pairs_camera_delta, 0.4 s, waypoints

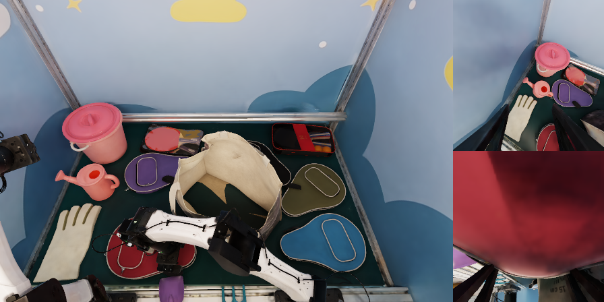R -144 328 819, 28 55 78, 10 -83 55, 94. L -513 4 615, -36 -13 92, 88 -37 29, 67. Camera 879, 1 -63 -77

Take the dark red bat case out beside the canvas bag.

R: position x=+7 y=+7 z=+10 rotation rx=-0.4 ry=+1.3 rz=-0.9 grip=-34 | L: rotation rx=-0.1 ry=+0.0 rz=-0.1 grip=+1
